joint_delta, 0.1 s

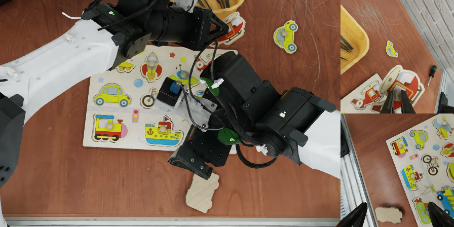R joints 47 78 53 -36 -21 -11, 183 -28 117, 4 57 -82, 89 -39 -22, 92. L joints -38 114 82 -8 30 -24, 376 -89 140, 23 -80 -55, -54 -58 61, 11. Camera -2 5 850, 30 -1 -96, 0 -100 1

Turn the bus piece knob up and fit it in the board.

R681670601238710587501 L458623690205315848489
